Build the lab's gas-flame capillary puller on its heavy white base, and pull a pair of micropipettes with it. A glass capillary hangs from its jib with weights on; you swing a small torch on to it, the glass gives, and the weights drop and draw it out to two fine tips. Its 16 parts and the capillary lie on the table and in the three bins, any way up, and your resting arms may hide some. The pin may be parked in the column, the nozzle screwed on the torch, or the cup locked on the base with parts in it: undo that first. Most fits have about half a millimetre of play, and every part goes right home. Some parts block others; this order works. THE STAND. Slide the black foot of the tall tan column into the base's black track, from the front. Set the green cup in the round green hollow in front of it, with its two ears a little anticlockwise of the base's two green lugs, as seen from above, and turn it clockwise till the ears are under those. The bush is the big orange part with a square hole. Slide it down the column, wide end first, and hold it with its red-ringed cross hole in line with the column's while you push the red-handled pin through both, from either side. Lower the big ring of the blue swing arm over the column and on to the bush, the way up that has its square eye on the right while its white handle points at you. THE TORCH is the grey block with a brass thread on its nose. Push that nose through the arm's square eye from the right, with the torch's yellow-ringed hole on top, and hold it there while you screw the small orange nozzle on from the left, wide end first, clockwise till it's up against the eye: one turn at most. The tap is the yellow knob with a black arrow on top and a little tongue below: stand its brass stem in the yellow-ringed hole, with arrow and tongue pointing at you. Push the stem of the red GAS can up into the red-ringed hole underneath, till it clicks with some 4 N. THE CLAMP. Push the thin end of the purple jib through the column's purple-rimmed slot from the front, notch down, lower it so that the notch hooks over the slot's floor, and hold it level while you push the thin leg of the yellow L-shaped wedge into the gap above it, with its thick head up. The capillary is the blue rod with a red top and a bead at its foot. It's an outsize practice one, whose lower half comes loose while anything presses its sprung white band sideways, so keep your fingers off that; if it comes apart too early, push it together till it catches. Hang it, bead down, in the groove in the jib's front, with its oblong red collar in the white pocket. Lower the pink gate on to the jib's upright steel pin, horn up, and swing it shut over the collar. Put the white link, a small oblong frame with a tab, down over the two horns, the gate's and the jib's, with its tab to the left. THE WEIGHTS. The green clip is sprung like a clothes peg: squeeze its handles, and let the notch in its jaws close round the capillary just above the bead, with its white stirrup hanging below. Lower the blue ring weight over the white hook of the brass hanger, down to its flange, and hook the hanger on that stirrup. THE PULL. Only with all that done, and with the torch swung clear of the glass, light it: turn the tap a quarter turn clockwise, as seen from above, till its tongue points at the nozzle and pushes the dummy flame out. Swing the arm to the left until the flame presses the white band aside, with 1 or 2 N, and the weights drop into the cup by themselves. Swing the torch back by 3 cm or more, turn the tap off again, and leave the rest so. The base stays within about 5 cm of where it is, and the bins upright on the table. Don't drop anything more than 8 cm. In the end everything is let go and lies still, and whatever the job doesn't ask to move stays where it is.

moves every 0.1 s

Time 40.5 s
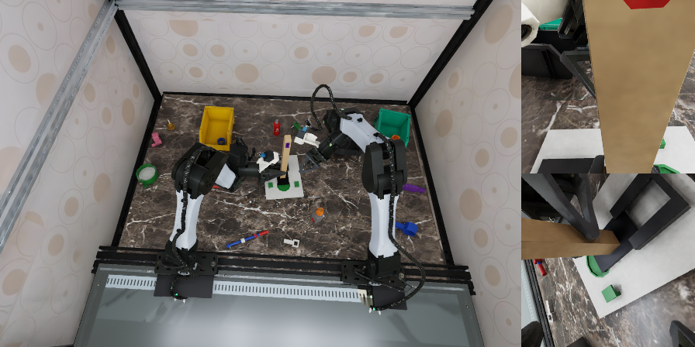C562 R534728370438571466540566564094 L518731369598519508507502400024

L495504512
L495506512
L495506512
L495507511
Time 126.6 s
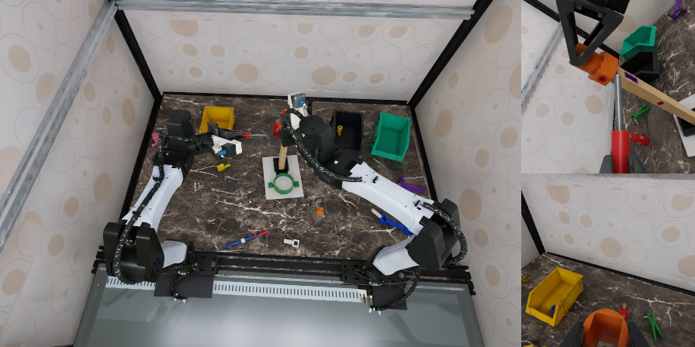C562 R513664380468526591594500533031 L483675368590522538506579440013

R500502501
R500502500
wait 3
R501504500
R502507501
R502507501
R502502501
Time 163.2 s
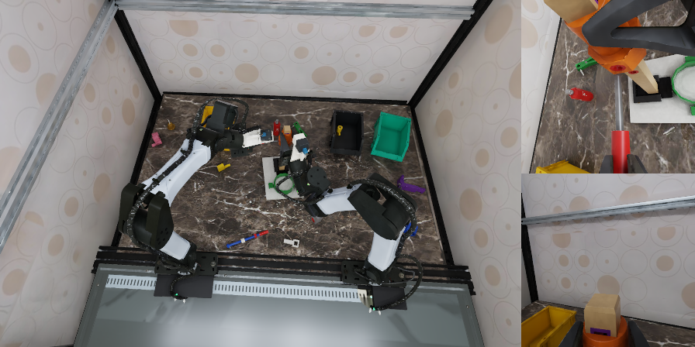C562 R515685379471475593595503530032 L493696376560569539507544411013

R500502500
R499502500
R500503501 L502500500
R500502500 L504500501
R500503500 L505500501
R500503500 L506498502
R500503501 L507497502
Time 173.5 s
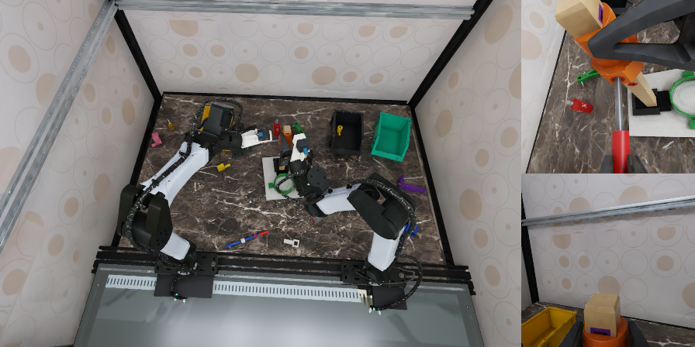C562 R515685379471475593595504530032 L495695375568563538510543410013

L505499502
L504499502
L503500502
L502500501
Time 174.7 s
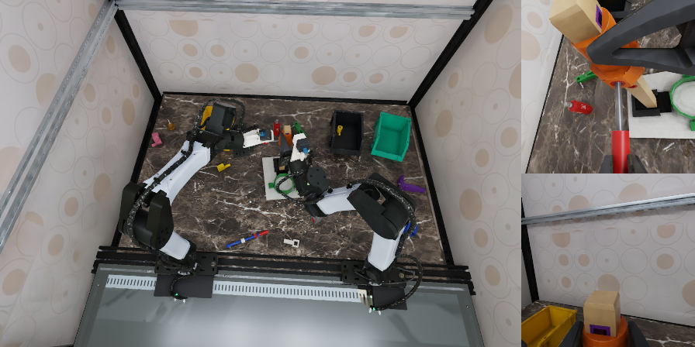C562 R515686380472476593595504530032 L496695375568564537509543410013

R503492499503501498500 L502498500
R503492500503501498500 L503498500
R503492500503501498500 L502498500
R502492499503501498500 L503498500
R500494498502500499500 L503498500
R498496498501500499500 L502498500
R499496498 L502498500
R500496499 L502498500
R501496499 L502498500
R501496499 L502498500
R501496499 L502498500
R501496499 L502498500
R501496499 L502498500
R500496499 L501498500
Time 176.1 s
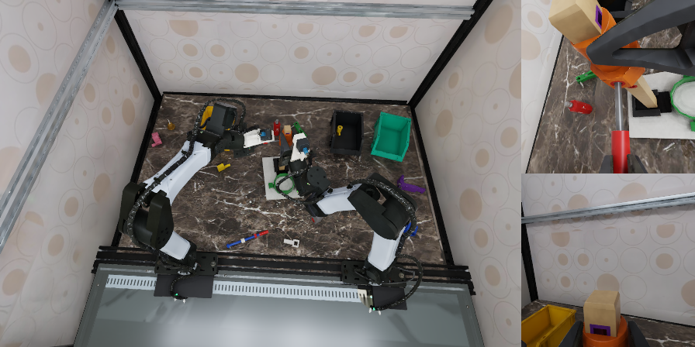C562 R515686380472476593595504530032 L496695375568564537509543410013

R500496499 L501498500
R500496499 L501498500
R500496499 L501498500
R500496499 L501498500
R500496499 L501498500
R500497499 L501498500
R500497499 L501498500
R500497499
R500497499
R500497499
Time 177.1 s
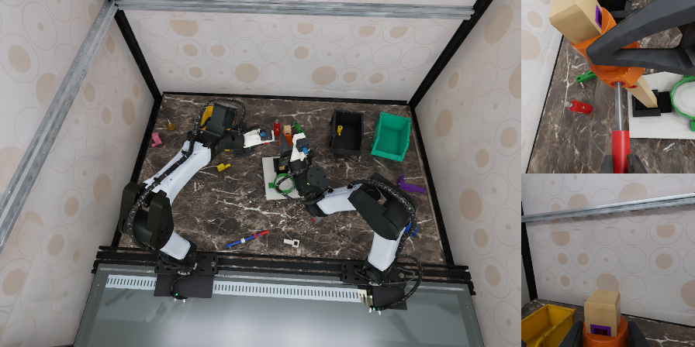C562 R515686380472477593595503530032 L496695375568564537509543410013

R501497499
R501497499
R500497499
R500497499
R501497499
R500497499
R500497499
R501497500 L499501499500500500500
R500497500 L497503499499500501500
R500497500 L496504499
R500497499 L496504499
R500497500 L497503499
R500498500 L497503499
R501498500 L497503499
R500498500 L497503499
R500498500 L497503500
R500498500 L499501500499500500500
R500498500 L502500500
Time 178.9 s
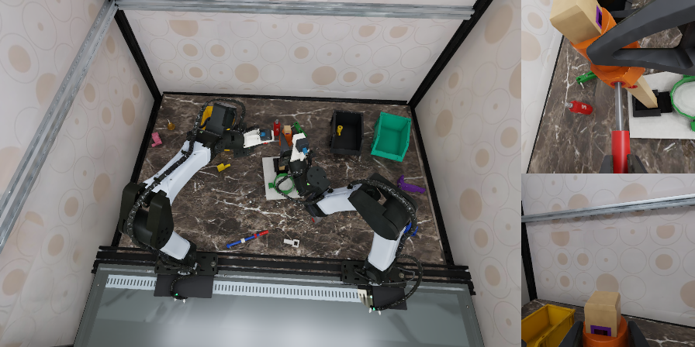C562 R515685380472476593595503530032 L496695375568563537509543410013

hold
hold
hold
hold
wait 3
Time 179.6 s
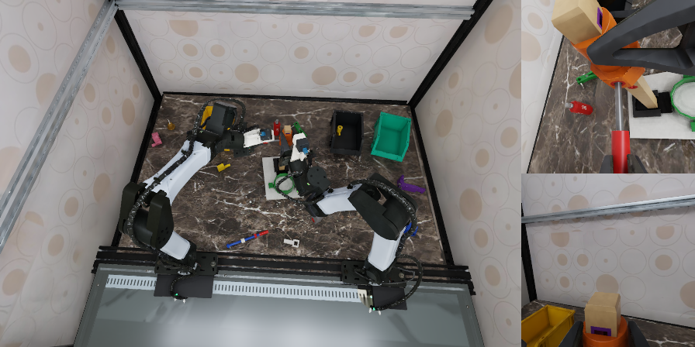C562 R515685380472476593595503530032 L496695376568563537509543410013

hold
hold
R500499500500499501521 L499501500
R500499500500499501521 L497500501
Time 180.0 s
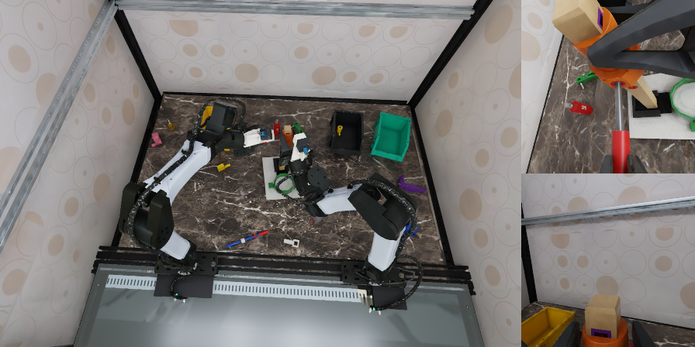C562 R515684379472474593595504530045 L496695376568563537509543410013

R499501500499500500514 L497500501
R499506501 L497500501
R499508502497500498500 L497500501
R499508502497500498500 L497500501
R502519494490501494500 L500500501501500500500
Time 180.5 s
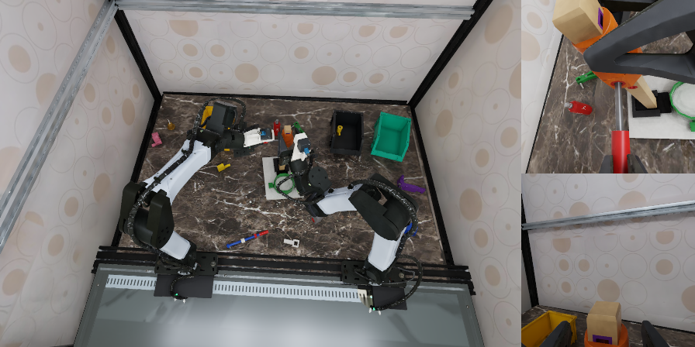C562 R515683379472474592595504530052 L496695376568564537509542410013

R506530486483502491500 L501500501
R509534478477502489500 L502502501
R512537475474502488500 L503504501
R513537478473502487500 L503507502
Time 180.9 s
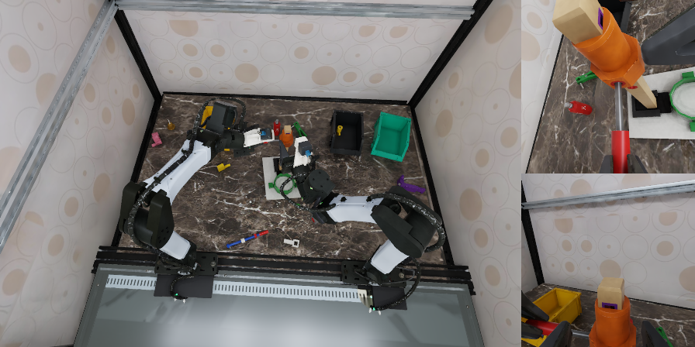C562 R516685371469490595595504531052 L496695376568564537509542410013

R513541479472502486500 L503510502
R513543479471502485500 L503513502
R514544478471502485500 L503516502
R512531482476502488500 L502519501
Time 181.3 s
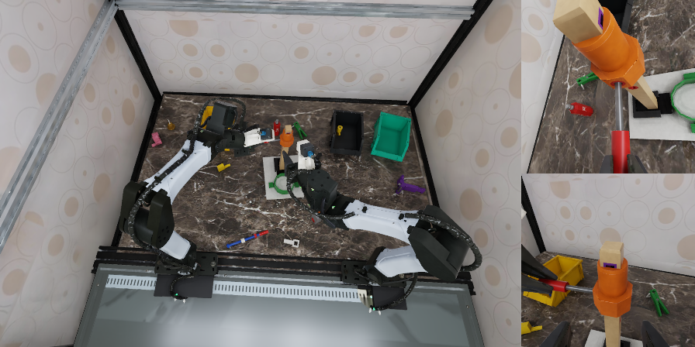C562 R519689364468514594595503532052 L497695376569563537509543410013

R508515487482502492500 L501520501
R506505491487502496500 L500521500
R505506494491502496500 L499521499
R505510497494502496500 L499524499
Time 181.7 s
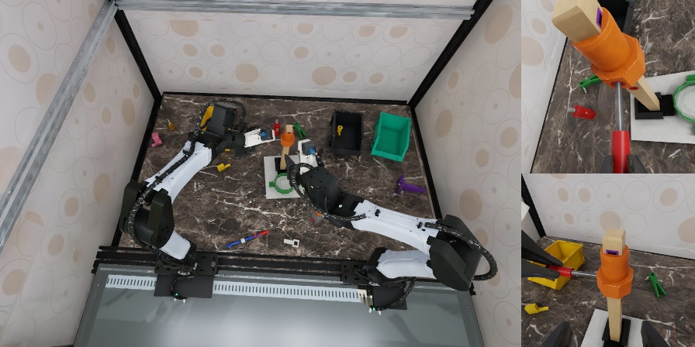C562 R520688361468525591595505532052 L497695377570561538509545411013

R503511499496502496500 L498527499
R502508501497502497500 L497530498498498503500
R501506501498502498500 L496532498497498503500
R501504502 L496532497497498504500
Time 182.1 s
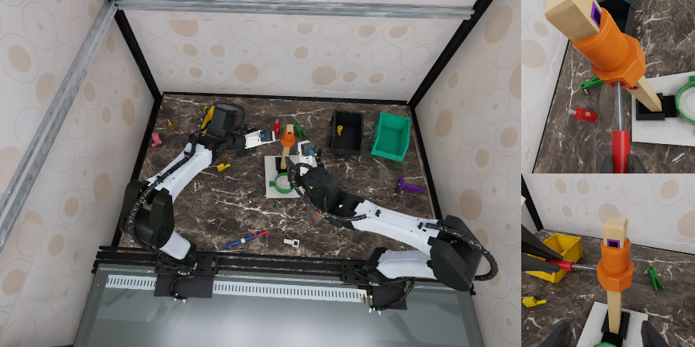C562 R521690360469528591595504532052 L498697377571559539509547412013

R501503502 L495531497496498504500
R501502502 L494532497495498505500
R500503501 L493533496495497505500
R500503501 L492534495494497505500
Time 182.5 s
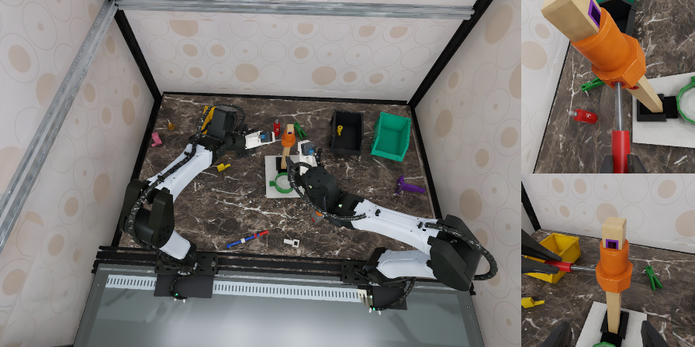C562 R521690361470528591595503530052 L498697377572558539509548413013

R500502501 L492534495494497506500
L491533495493497506500
L491533495493497506500
L491533495493497506500
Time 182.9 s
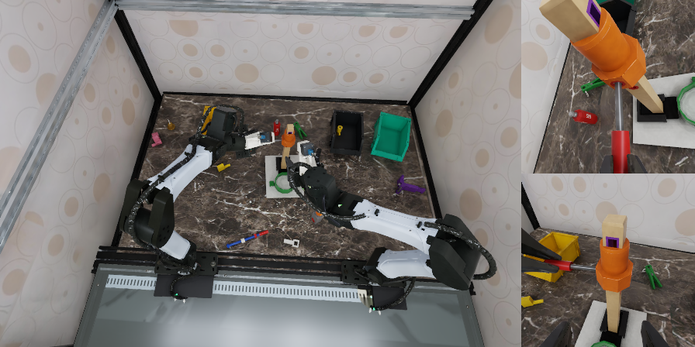C562 R521691361470529591595503530052 L498698377572557539509548413013

L491533495493497507500
L491533494493497507500
L491533494493497507500
L491533494493497507500
L491533494493497507500
L491533494493497507500
L492528495494499507500
L493524495495501507500
L494519496496502507500
L495512498496503507500
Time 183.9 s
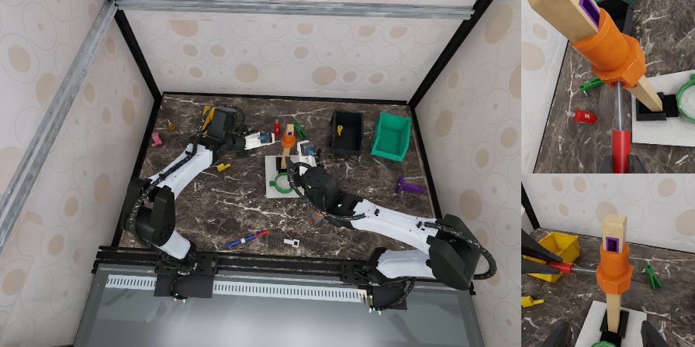C562 R521691361470529591595503530052 L498699378572558537507548412013

L496506499497503506500
L497502499498503504500
L498499500500503503500
L498497501501502502500
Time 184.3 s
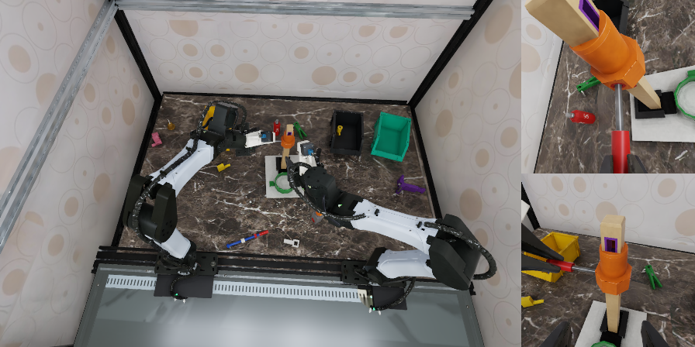C562 R521691361470529591595503530052 L498698378571561535503547412013

L498497501
L497498501
L497500501
L497500501
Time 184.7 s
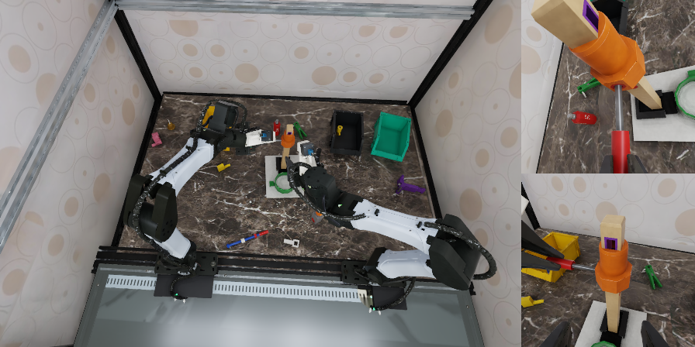C562 R521691361470529591595503530052 L498697378572561534502547412013

L497501500
L497501500
L497501500
L497501500
L498501500
L498501500
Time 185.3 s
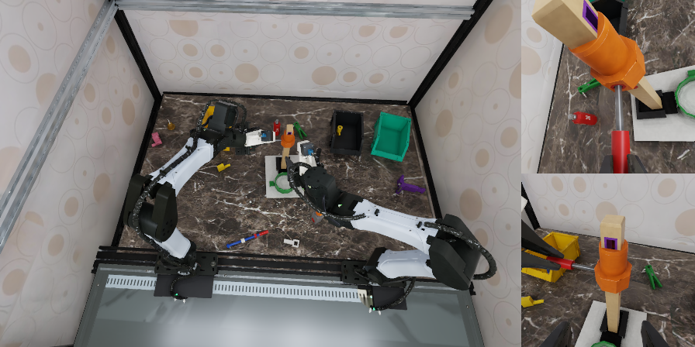C562 R521691361470529591595503530052 L498697378572561534501548412013

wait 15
L498500501501499500500
L498502501
L497503501
L497506501
L497509500500499500500
L498509500
L498511500
L498512500
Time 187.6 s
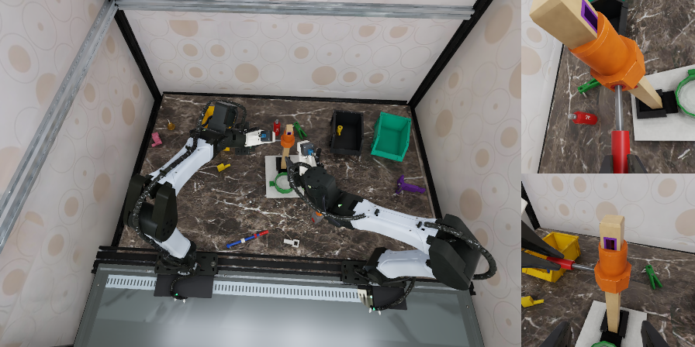C562 R521691361470529591595503530052 L498698378572561534501548412013

L498514500
L498515500
L498515500
L498516500
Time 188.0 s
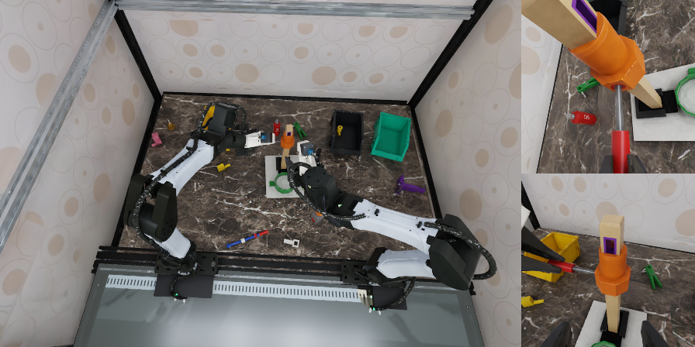C562 R521691361470529591595503530052 L498699378572560534501549413013

L498516500
L498517500
L498517500
L498518500
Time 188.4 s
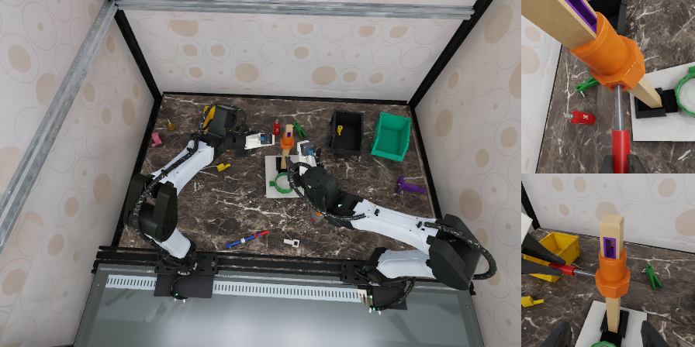C562 R521691361470529591595503530052 L498701378572560535501549413013

L498518500
L498519501
L498518501
L499517501
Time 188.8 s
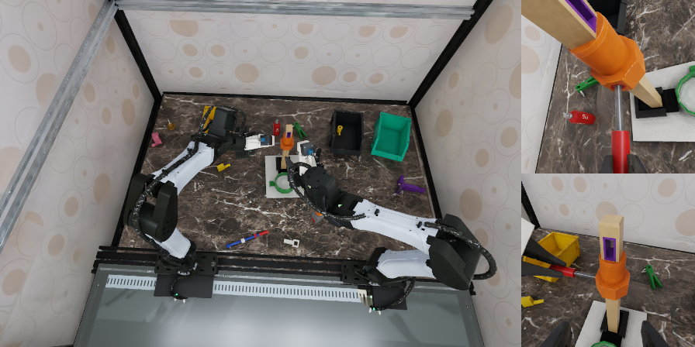C562 R521691361470529591595503530052 L498702378572560535501549413013

L499516500
L498516500
L498516500
L498516500
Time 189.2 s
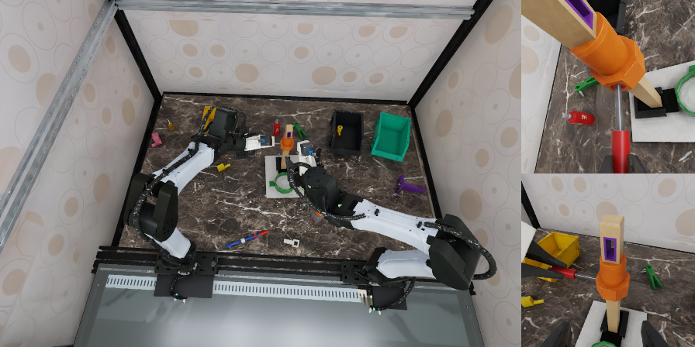C562 R521691361470529591595503530052 L498703378572560535501549413013

L498513500
L499508501
L499503501
hold
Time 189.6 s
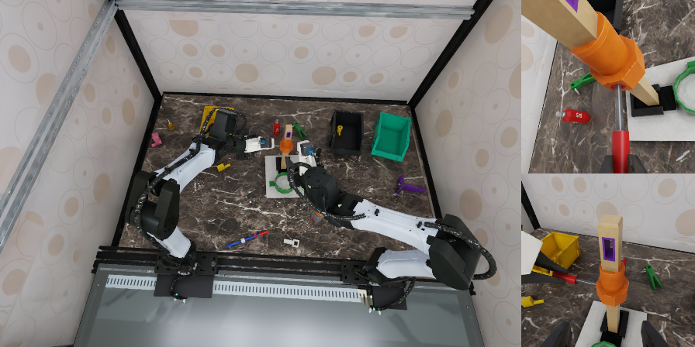C562 R521691361470529591595503530052 L498706378572560534501548412013

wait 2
L500501500
L502502500500499499500
L503503500
L504502500
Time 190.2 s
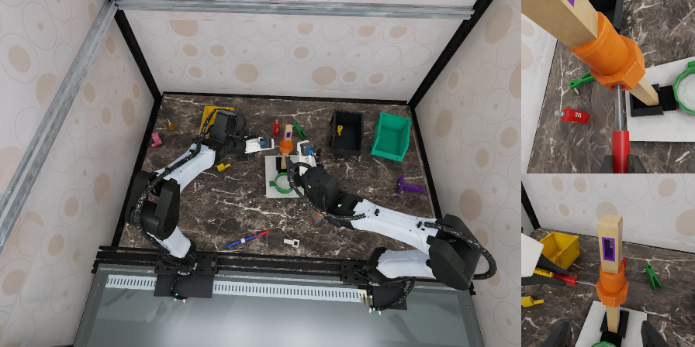C562 R521691361470529591595503530052 L498706378572560535502548412013

L504501500
L504500501
L504500501
L504500501
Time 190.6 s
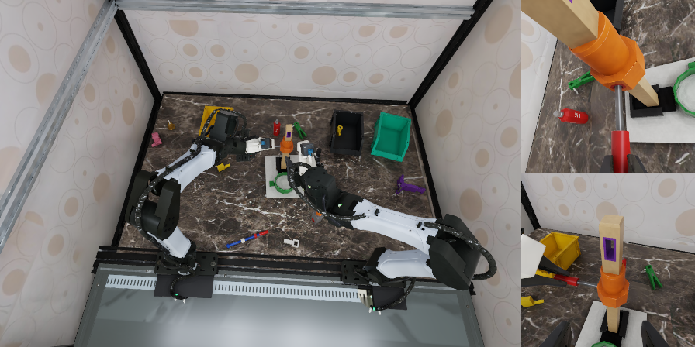C562 R521691361470529591595503530052 L498707378572560535503548412013

L503501501
L503501501
L503502501
L503501501
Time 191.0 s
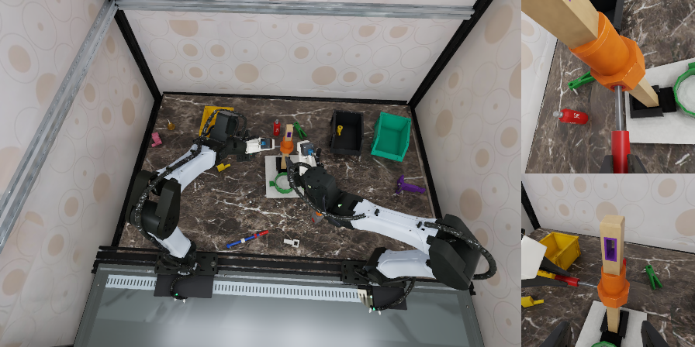C562 R521691361470529591595503530052 L498707378572560535503548412013

L503501501
L503501501
L503502501
L503502501
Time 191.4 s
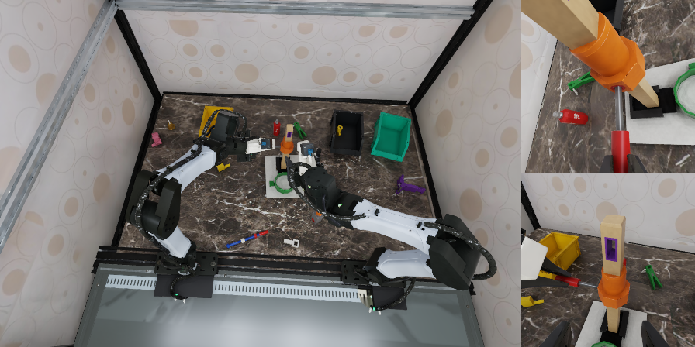C562 R521691361470529591595503530052 L498707378572560535503548412013

L503501500
L503500500
L503499501
L503498501
L503498501
L503498501
L503498501
L503498501
L503498501
L502498501
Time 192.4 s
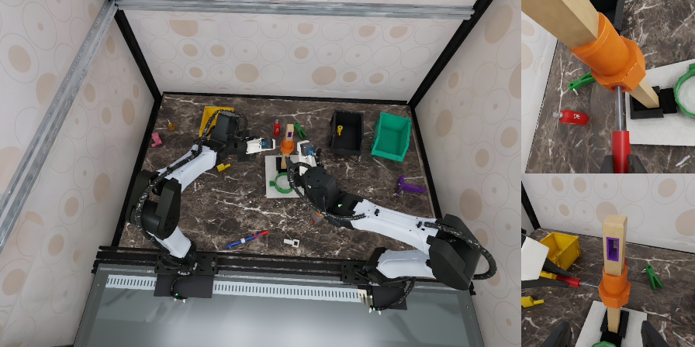C562 R521691361470529591595503530052 L499707378572560535503548412013

L502499501
L502499500
L500498500500502501500
L497497500500502502500
L497497500
L498496501
L498496501
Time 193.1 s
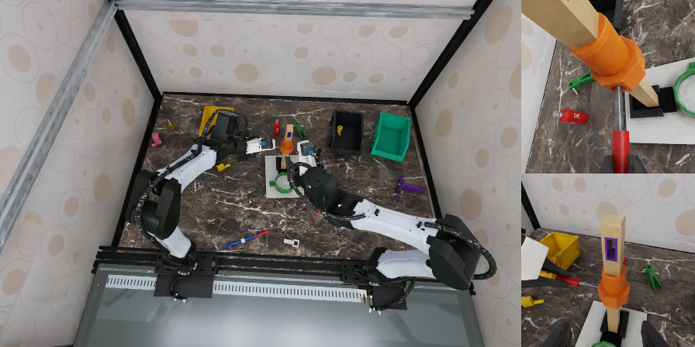C562 R521691361470529591595503530052 L498707378572560535502548412013

L499496501500501500500
L504493501501502499500
L508491500502503498500
L511489500502504497500
L512490500502504497500
L513490500502503498500
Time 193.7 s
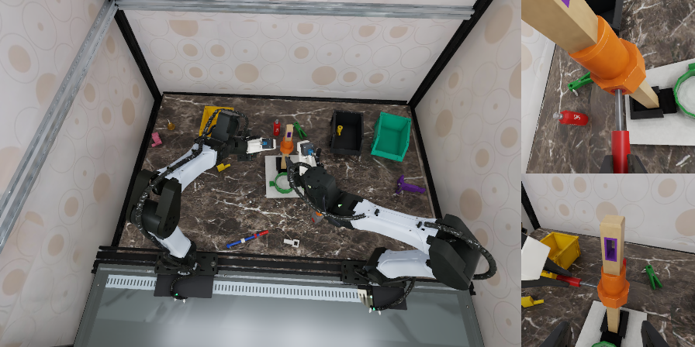C562 R521691361470529591595503530052 L500707378572560535502548412013

L513491500501503498500
L509491500
L504494500500501499500
L501497501500500500500
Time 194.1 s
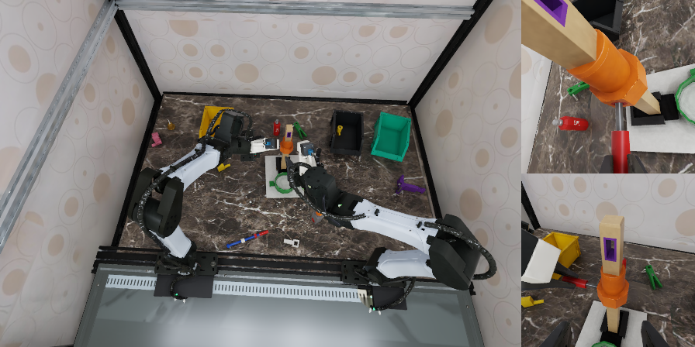C562 R521691361470529591595503530052 L502707378572560534501548413013

L499499501499500501500
L499499501
L498499501
L498499501
L498499501
L498499501
L498499501
L498499501
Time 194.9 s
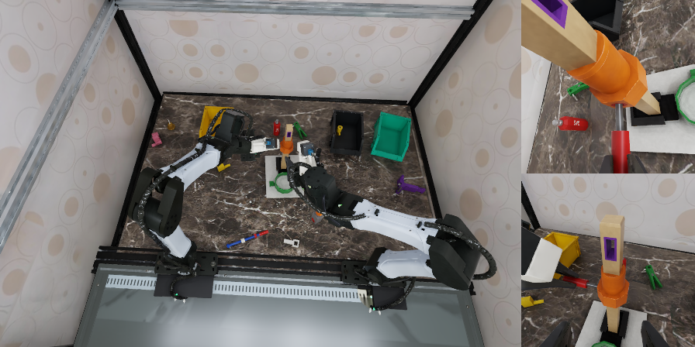C562 R521691361470529591595503530052 L502707378572560534501548412013

L498499501
hold
hold
hold
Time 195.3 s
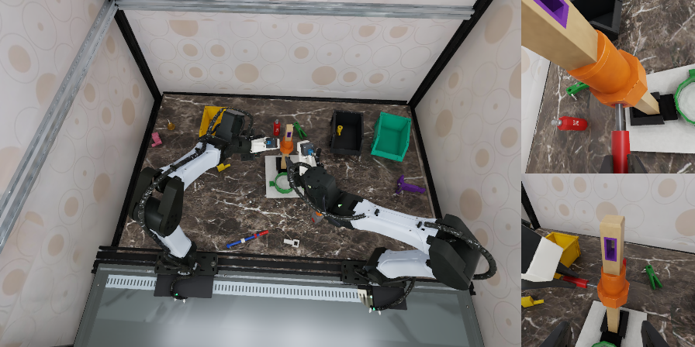C562 R521691361470529591595503530052 L502707378572561534501547412013

L503498499
L506497499500501499500
L508496499500501498500
L508496499
L509497499
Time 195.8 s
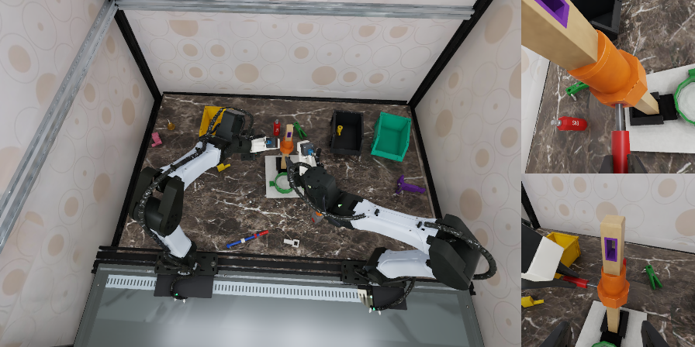C562 R521691361470529591595503530052 L502707378572561533501547412013

L510497500
L512497500
L513497500
L513498500501500499500
L513498500
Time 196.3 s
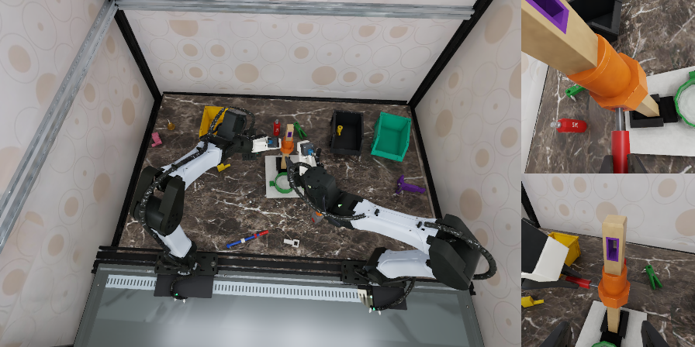C562 R521691361470529591595503530052 L503707378572561533501547412013

L514498500
L500500500500500500500
hold
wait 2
L500499500500501498508
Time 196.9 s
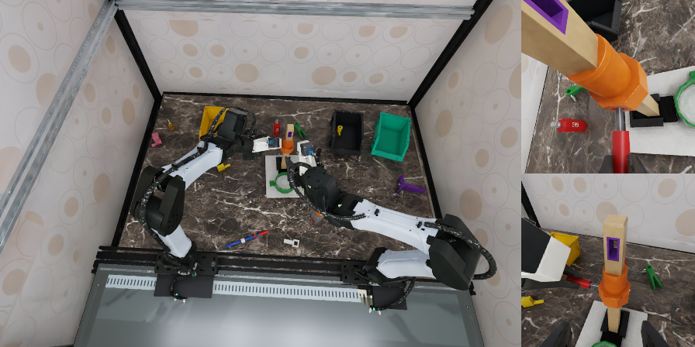C562 R521691361470529591595503530052 L503707379571562533501547412013

L499498501501501496500
L499499500500501497500
hold
hold
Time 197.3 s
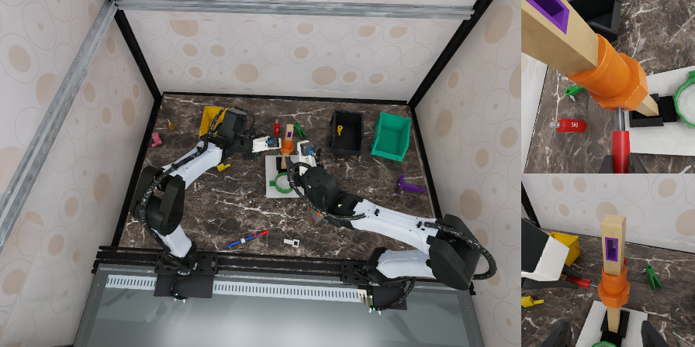C562 R521691361470529591595503530052 L503707379572562533501546411013

L501498500
L504498499501501497500
L507497498501502497500
L509496497502502497500
L508496498501502497500
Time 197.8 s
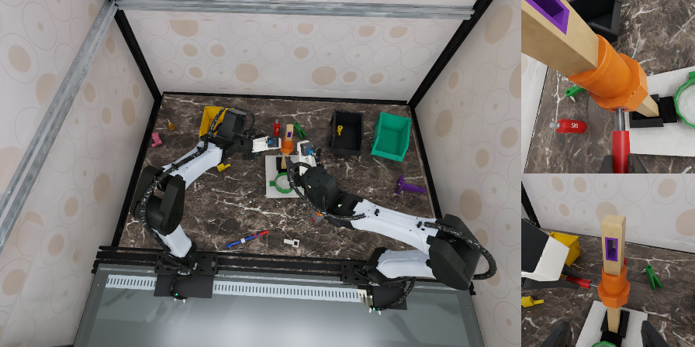C562 R521691361470529591595503530052 L503707379572561533501546411013

L508496499501502497500
L509496498501502497500
L510496498501501497500
L510496499
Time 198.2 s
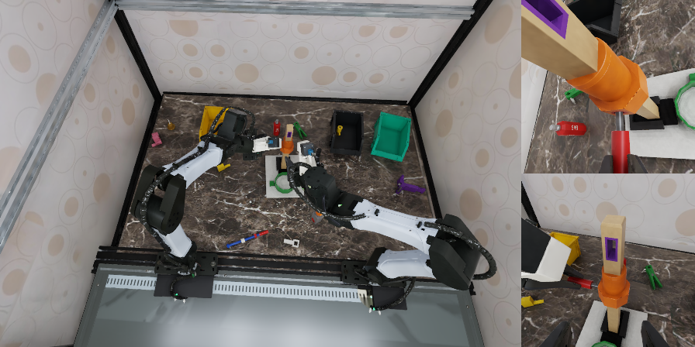C562 R521691361470529591595503530052 L504707379573561532501547411013

L510497499501500499500
L509499499
L509498499
L509498499
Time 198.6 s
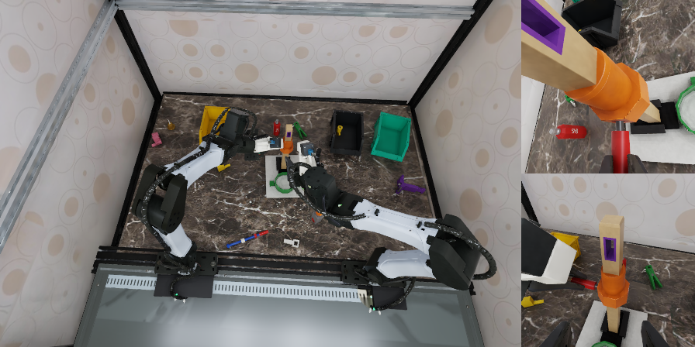C562 R521691361470529591595503530052 L505707379573560533501547412013

L509498499
L509498499
L509497498
L508497498
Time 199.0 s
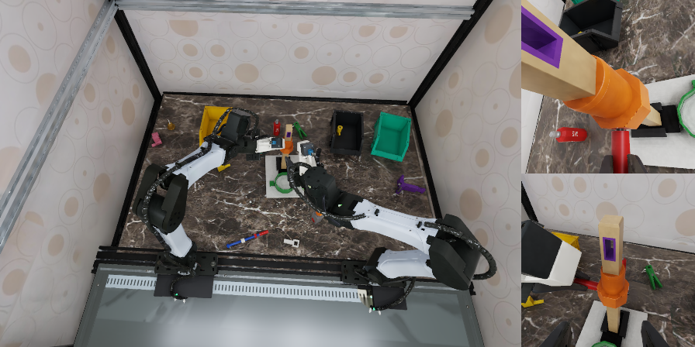C562 R521691361470529591595503530052 L507707379573560533501548412013

L508496498500501499500
L508496498
L506496498
L505497499
L503498499499500500500
L501498500499499500500
L501499500
L501499501
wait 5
R508504498498505502495 L501499500499499501524
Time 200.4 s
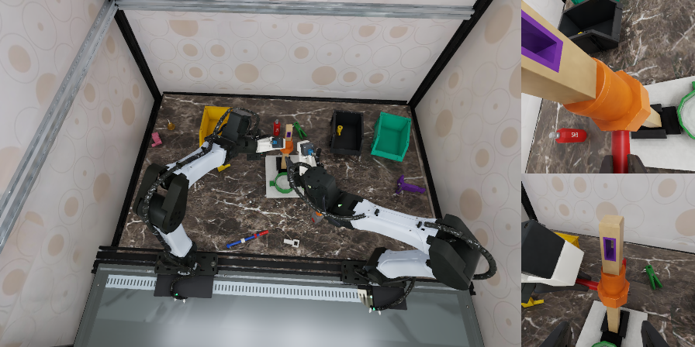C562 R521691361470529591595503530051 L507707379573560533501547412018

R516508497497510503495 L501499500499499501524
R524512496495515504490 L500500500500499501515
R530516494493517504493 L499502499
R537521490491520505500 L495501497
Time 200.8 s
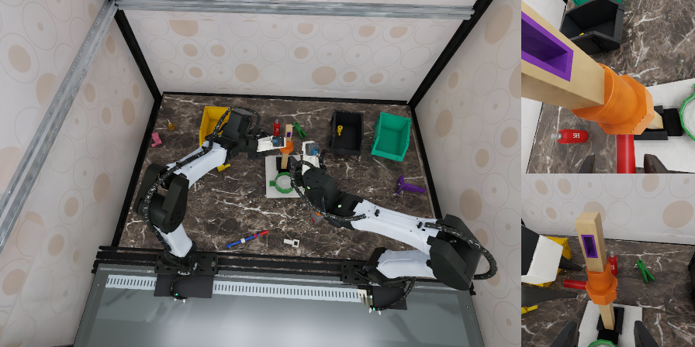C562 R525692361479530593598509519041 L507707379573560533501547412037

R543524487490523505500 L492499494
R547526484489525505500 L489496491499501501500
R549528483489526504500 L486494489
R551529483489527504500 L479483486
